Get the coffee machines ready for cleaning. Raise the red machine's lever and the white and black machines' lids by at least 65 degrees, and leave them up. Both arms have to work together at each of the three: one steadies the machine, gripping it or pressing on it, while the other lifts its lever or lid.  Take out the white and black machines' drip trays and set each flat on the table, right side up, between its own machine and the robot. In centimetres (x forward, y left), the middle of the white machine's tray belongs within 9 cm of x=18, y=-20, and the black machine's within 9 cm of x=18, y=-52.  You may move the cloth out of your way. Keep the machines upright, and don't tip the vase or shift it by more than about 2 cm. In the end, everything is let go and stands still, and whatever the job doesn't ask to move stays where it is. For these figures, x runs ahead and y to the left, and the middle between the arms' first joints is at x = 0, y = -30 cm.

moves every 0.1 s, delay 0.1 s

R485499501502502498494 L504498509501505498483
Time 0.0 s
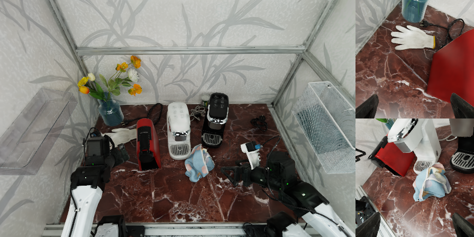C549 R545664326432549555573546550096 L427666342483572567590484540097

R471497502504504496494 L507495517502511496483
R461495505506505496500 L510491523504514495491
R463490514509511496493 L512486529506517495484
R465482520512515498493 L515480533508520495484
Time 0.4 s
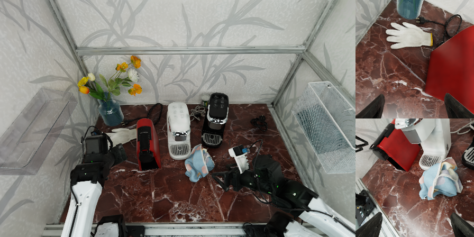C549 R535667323433554551574541554090 L428668345490575566592481535077

R465475522514516500500 L515477533510520495491
R463474520514515501493 L515475533510520494483
R463476520513515501493 L516476533510521494483
R463475518513514501500 L515477532510521494490
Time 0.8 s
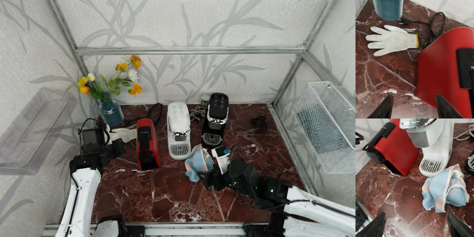C549 R521668325441555559580531551080 L432667353506573568594474520053

R462476517512513501494 L516477532510521494483
R461478516512513501495 L516478531510521494484
R461480515511512501500 L516477530510520494491
R461483514511511500500 L515478529510520494484
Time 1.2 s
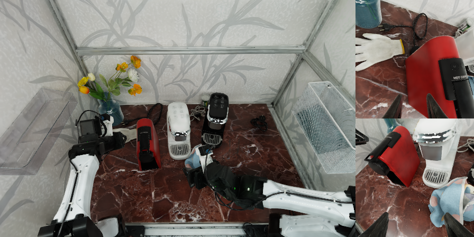C549 R507665328448552568585522548074 L435664362523570568594466503033

R461484513511511500500 L515478529510521494484
R461485512510510499500 L515479528510520494492
R460487511510510499494 L515481527510521494490
R460488511510510499494 L515482525510521494490
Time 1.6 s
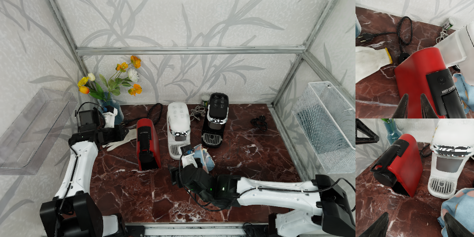C549 R493664331455547575589515544073 L439662370539565565590460486015

R462491510509509498500 L514482524510520493495
R462493509509509497500 L515485522509520493493
R463494509509509497500 L516487519508520493494
R466497508508509496500 L515488517508519493500
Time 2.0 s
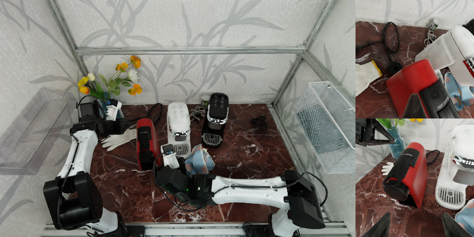C549 R479662333460542581591510539069 L442660378554559561584456468000

R479499505506507495500 L512490510506515494500
R484500505506506495500 L511492506505514494500
R487500504505506495500 L511493505504513495500
R484500504505505495500 L510494505504512495500
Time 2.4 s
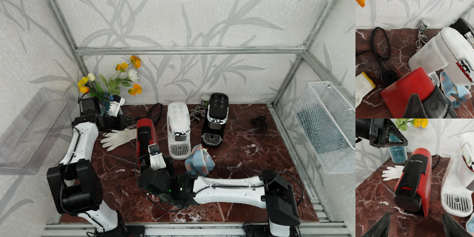C549 R469662335465539585593507535069 L445659382564554555577454456000

R486502502504505495500 L508495504503510495500
R490503501504504495500 L508496502503509496500
R493503501504504495500 L507494502503508496500
R494503501504503495500 L507494502503508496500
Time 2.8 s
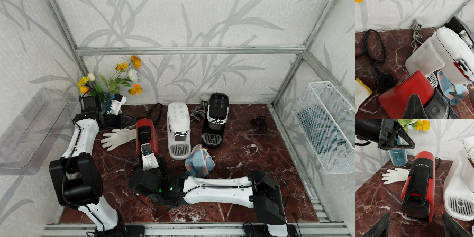C549 R464662336468537587594504533069 L446659384569551551573453450000

R493503501503503495500 L507495502502507496500
R493503501503503495500 L507495502502507496500
R493502501503503495500 L507496501502507496500
R497503500503502496500 L506495501502506496500
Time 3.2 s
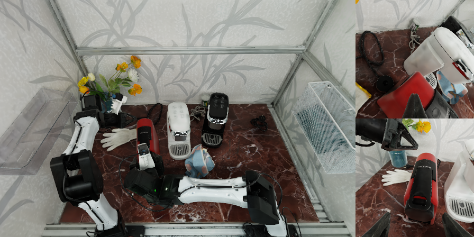C549 R461662336469536588595503532069 L447659385571550549570452447000

R499504500502502496500 L505495500502505497500
R501504499502502496500 L505494499501504497500
R501504499502502496500 L504494499501503497500
R501503499502502496500 L504494499501503497500
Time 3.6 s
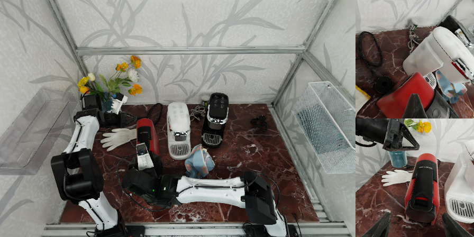C549 R461662337470536588595502531069 L447659385573549548569452445000

R500503499502501497500 L503496500501503498500
R500503499502501497500 L503498500
R501502500
hold
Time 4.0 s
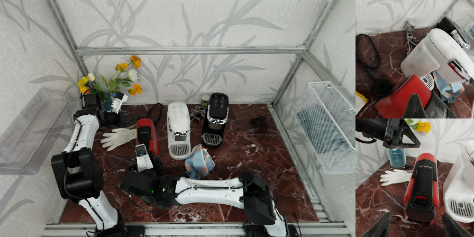C549 R461663336472535589595500530069 L448658386575547547566451443000

hold
hold
hold
hold
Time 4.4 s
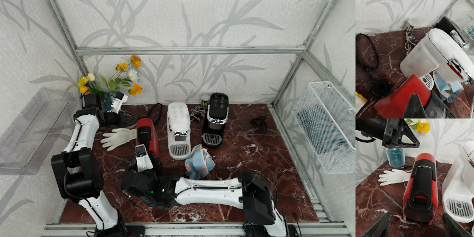C549 R461663336473535590595498530069 L448658385575547546566451443000

R499502505 L507506500
R498503508 L513511500
R498505511501499501500 L516514500
R497506512 L514514500
R497506514 L507509502502497501500
R499510515500499502500 L502506503503497502500
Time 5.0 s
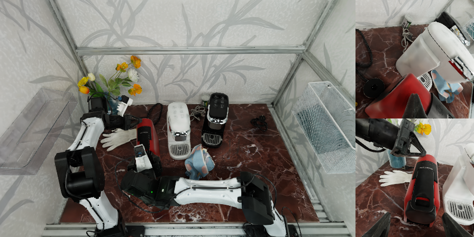C549 R460663337472533590595498531069 L453663385577547543564448443000

R499512513 L501502502504497502500
R499514511 L500505501502497503500
R498513510500498500500 L500508500501497503500
R498513511 L499511499500498503500
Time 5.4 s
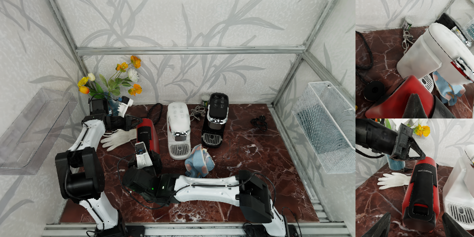C549 R460663340472532591595498530069 L454664385577545546564449442000

R498514512 L499513498499498503500
R499512510 L499513498498497503500
R500510508 L499513497498497503500
R500509505 L499513497497497503500
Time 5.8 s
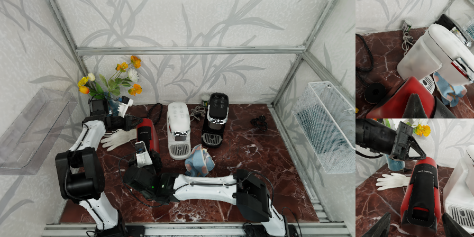C549 R459665342472531591595497530069 L454664386577543546563451440000

R500509504499498501500 L498513497496497503500
R500509504 L498513497496497503500
R500509504 L498513497496497503500
R500505504 L499513497496497503500
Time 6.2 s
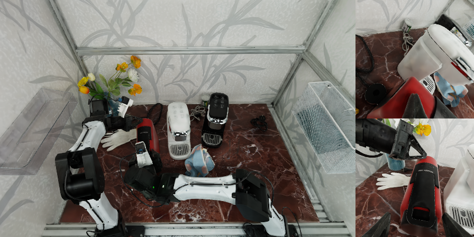C549 R459666343471531591595497531069 L454664386577543547564452440000

R500502503 L499512497495498502500
L499512497494498502500
L499512497494498501500
L499511497495498501500
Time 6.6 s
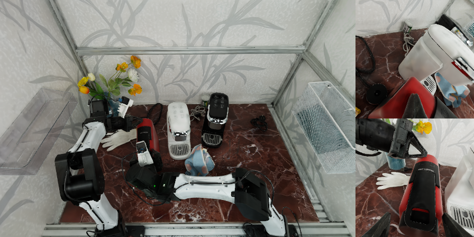C549 R459667344470532590595499532069 L454664386576543548564453439000

L499511498495499501500
L499511498495499501500
L499511498495499501500
L499511498495499501500
L499511498495499501500
L499511497495499501500
L499511497495499501500
L499511498495499501500
L499511498495499501500
R500499499500500500495 L499512498495499501506
R500499499500500500495 L499513499495499501500
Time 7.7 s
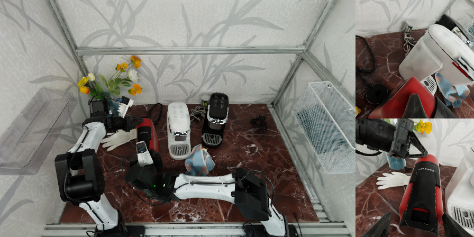C549 R459667344470532590595499532068 L454664386576543548565453440000

R500499500500500500493 L499513499495499501500
R500499499500500500493 L499513499495499501500
R500499499500500500493 L499513499495499501500
R500499500500500500493 L499513499495499501500
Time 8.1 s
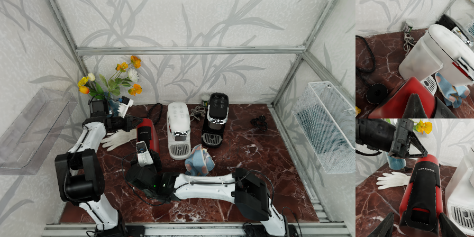C549 R459667344470532590595499532058 L454664386576543548565453440000

R500499500500500500493 L499513499495499501500
R500499500500500500493 L499513499495499501500
R501499500500500500493 L499513499495499501500
R500499499500499500493 L499513499495499501500
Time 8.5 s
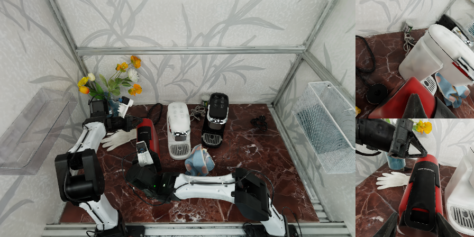C549 R459667344471532590595498532049 L454664386576543548565453440000

R499499499499499500493 L499513499495499501500
R498499499499498501493 L499513499495499501500
R497499498499498501493 L499513499495499501500
R497499498499498501495 L499513499495499501500
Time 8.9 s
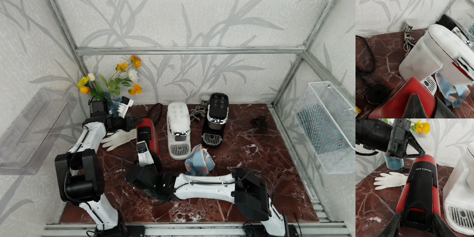C549 R460667344472531591595497530042 L454664386576543548565453440000

R497498498499498501495 L499513499495499501500
R498498499499499501506 L499513499495499501500
R498499499 L499513499495499501500
R498499499 L499513499495499501500
R498499499 L499513499495499501500
R498499499 L499513499495499501500
R498499499 L499513499495499501500
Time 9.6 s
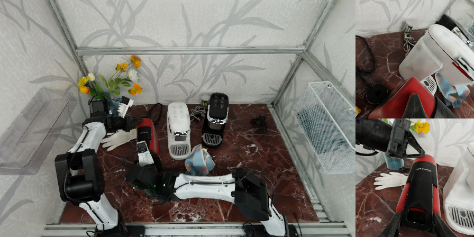C549 R460667344472531591595498530042 L454664386576543548565453440000

R498499499 L499513499495499501500
R498499500 L499513499495499501500
R498499500 L499513499495499501500
R498499500 L499513499495499501500
R498499499 L499513499495499501500
R498499500 L499513499495499501500
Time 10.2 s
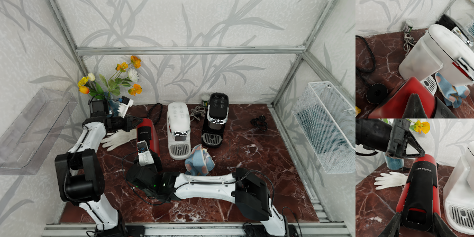C549 R460667344472532590595498530042 L454664386576543548565453440000

R498499500 L499513499495499501500
R498489502501499501500 L499513499495499501500
R498479504502499501500 L499513499495499501500
R497470507503499502500 L499513499495499501500
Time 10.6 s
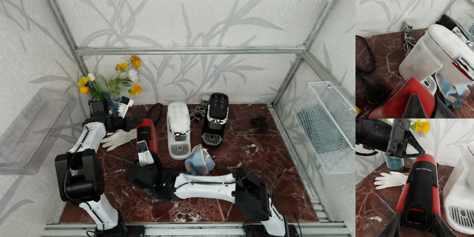C549 R460667344472533590595497531041 L454664386576543548565453440000

R495461510504499503500 L499513499495499501500
R494454515506499504500 L500513499495499501500
R494448521507500505500 L500513498495499500500
R495448527508501506500 L501513498495500500500
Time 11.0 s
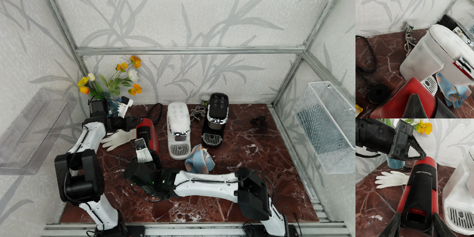C549 R459663344471534589594495533041 L453664386575544549566454440000

R496451533508501507500 L502513498495500499500
R497462536508502506500 L502514497495501499500
R496474534507502504500 L502514498495500499500
R493485526506501502500 L499513498495500499500
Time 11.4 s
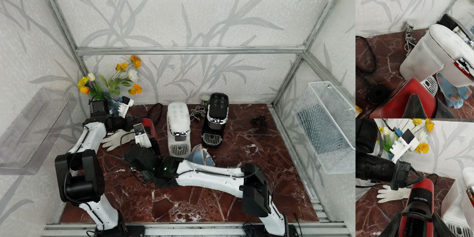C549 R459649353469529591594498533041 L454664386575544549566455440000

R494491519506502502500 L499513498495500499500
R494495515505502502500 L499513498495500499500
R495496514504503503506 L499513498495500499500
R494495513504503503500 L499513498495500499500
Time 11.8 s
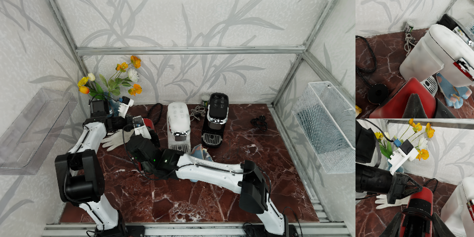C549 R458646358468527591594497534040 L454664386575544549566455440000

R494495512504503503500 L499513498495500499500
R495496511504502503500 L499513498495500499500
R495497508504502503500 L499513498495500499500
R495497506504502503500 L499513498495500499500
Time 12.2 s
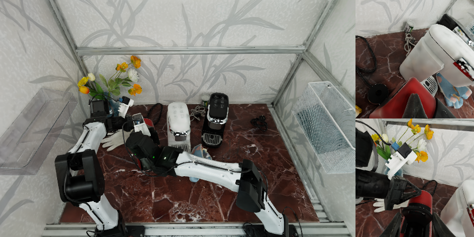C549 R458645360469526591594497533039 L454664386575544549566455440000

R495497505504502504500 L499513498495500499500
R496497505504502504500 L499513498495500499500
R496498505503502504500 L499513498495500499500
R496498505503503504500 L499513498495500499500
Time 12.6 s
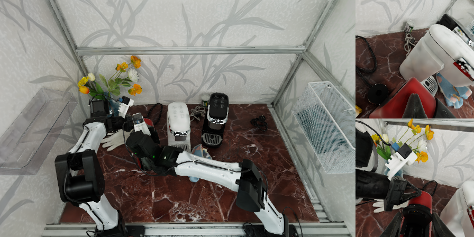C549 R457645361468526591594496534039 L454664386575544549566455440000

R496498504503503504500 L499513498495500499500
R497498504503503505500 L499513498495500499500
R497498504502503505500 L500513498495500499500
R498498504502503505500 L500513498495500499500
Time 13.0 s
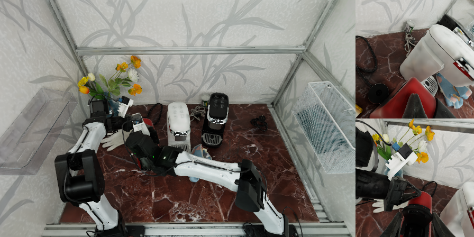C549 R457645361469526591594495534039 L453664386575544549566454440000

R498498504502503505500 L500513498495500499500
R498498504502503505500 L500513498495500499500
R498498504502502505500 L500513498495500499500
R498498504502502505500 L500513498495500499500
R497498504502502505500 L500513498495500499500
R497498504502502505500 L500513498495500499500
R498498504502502505500 L500513498495500499500
R498498504502502505540 L500513498495500499490
R497498504502502505540 L500513498495500499500
R500500504502503504524 L500513498495500500500
R504506504500505500500 L500513498495500500500
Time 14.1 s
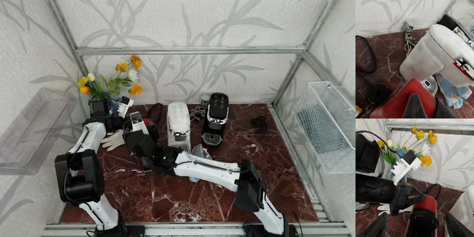C549 R455642361465522591593500536078 L454664386575544549566454440000

R507509503499505497500 L500513498495500500500
R507510502499505496500 L500513498495500500500
R507507502499504497500 L500513498495500500500
R509503493499503498500 L499501499495500500500
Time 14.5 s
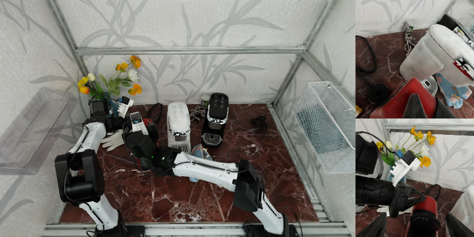C549 R455643362467521592594500534079 L454664386575544549566454440000

R510500484 L499490499495500500500
R513499473 L490483490499496501500
R517493464 L481477480506492503500
R524486459498499502500 L476476473512489504500
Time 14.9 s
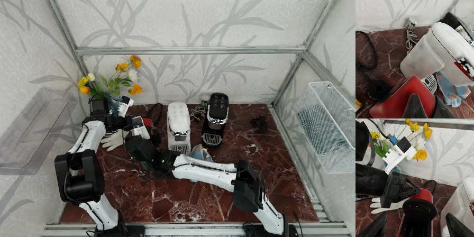C549 R457650360471525592595495531079 L453664385573548549568453444000

R531484461496499503500 L473473472516488505500
R534487469495499503500 L476468482520490505500
R538497478491500501508 L481466485521492506500
R540508482487499498508 L482460488524493507500
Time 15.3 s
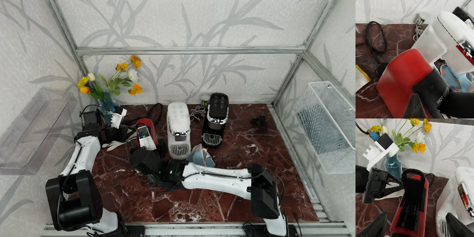C549 R465650349470529591594495532080 L446666372563552558578457454000

R542515482484498496505 L483455486526492509500
R531511485487497498500 L488456494523495507500
R531513485487497498505 L494455492522496509500
R534516487485497497505 L499456489521496510500
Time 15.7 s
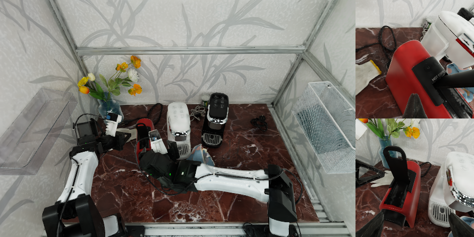C549 R474654344471540587594496533087 L443664365553551568585467458000

R542521486483497495500 L503458480520495512500
R533513489486497497500 L502458487519497510500
R533513489486497497500 L510459487517498510500
R534517489486496497500 L517464485514497510500
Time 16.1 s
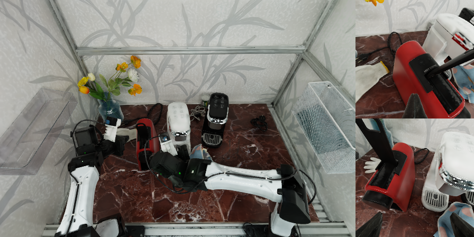C549 R484660342473552581594495535091 L443659359543549576590481461000

R542525488484496495500 L524465479513497511500
R534518490486497497500 L517463484514497509500
R532517490487497498506 L518465493513496506500
R532519491486497498506 L525470501510496503500
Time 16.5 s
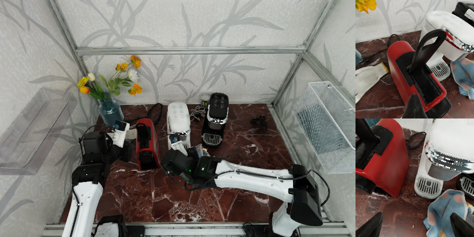C549 R494667341475564573593495537092 L450656352536550579592493462000

R539526491485496496500 L535470502510498502500
R531518492487497497500 L524467504511497500500
R530519492488496498500 L522464505514496497500
R530521493488495498500 L526463505516496495500
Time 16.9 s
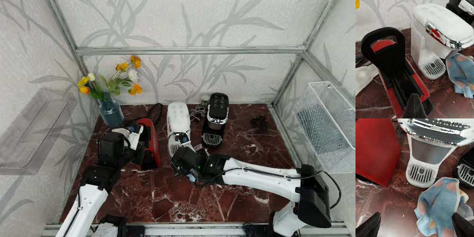C549 R504675341478573565593496537096 L461657350533555577592499461000

R535525495487495497500 L535462504517499493500
R527518496490495498500 L528461506518499492500
R521514494491494499500 L518461505519498490500
R517512492492494499500 L515462502520499488500
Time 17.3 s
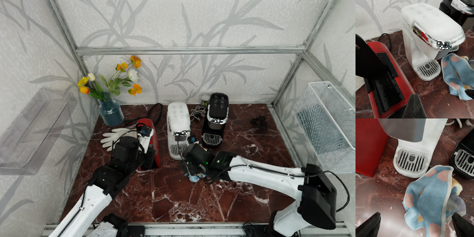C549 R513683342481580556593496537096 L470659347532553578592502461000

R517510493493494499500 L516462498520501488500
R516508494494495500500 L515458498521502487500
R514506493495495500500 L514455501520502487500
R511504493496495501500 L512456502519502487500
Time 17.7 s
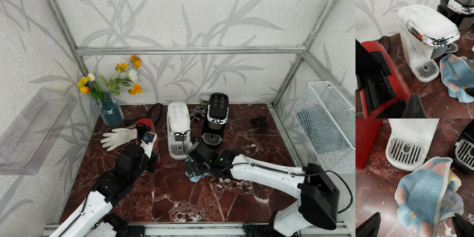C549 R518688342482584550592496538096 L473661345533548581592504461000

R509503494496496501500 L512457502517502487500
R508502494497496501500 L512458501517503487500
R508502495497496501500 L513458501516503488500
R509503494497496501500 L513458500516503488500
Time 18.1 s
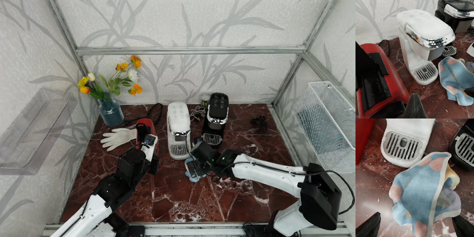C549 R521690342483586548592497539096 L474661344533544584592504461000

R507501494497496501500 L512457501515503488500
R505498494498497502500 L509458503514503488500
R502496494499497502500 L507458504513502488500
R502496494499497502500 L507459504513503488500
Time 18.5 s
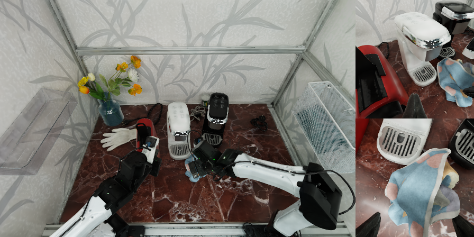C549 R522691342483587546592497540096 L475661343534541584592505461000

R503496494499497502500 L507459503512503489500
R502496494499497502500 L508459503512503489500
R502496495 L508462503511503490500
R501498497 L507467503510503491500
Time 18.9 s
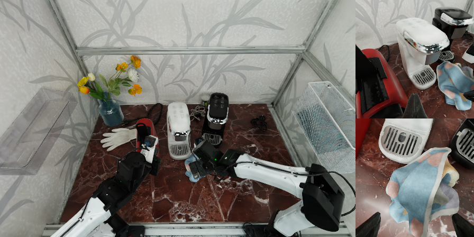C549 R522690341481587545591499541096 L476658343535537586592503461000

R501501498 L506474503508502493500
R502502499 L504481502505502495500
R501502499 L502490501503501498500
L501497501
